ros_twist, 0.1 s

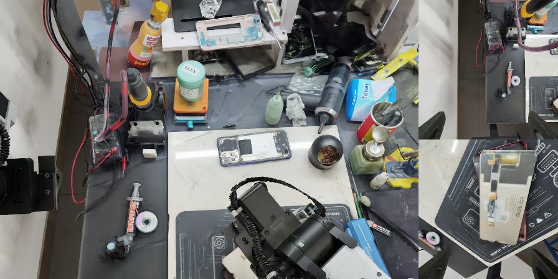R 202 -69 101, 18 17 -97, -78 -58 -25, 94. L 279 268 303, 47 -2 -88, -2 -100 1, 94. Camera 61 17 811, 47 -2 -88, -5 -100 0

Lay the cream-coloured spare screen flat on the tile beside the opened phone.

right_twist: {linear: {x: -0.005, y: -0.006, z: -0.055}, angular: {x: -0.17, y: 0.18, z: 0.01}}
right_gripper: {position: 0.094}
left_twist: {linear: {x: 0.000, y: 0.000, z: 0.000}, angular: {x: 0.00, y: 0.00, z: 0.00}}
left_gripper: {position: 0.094}
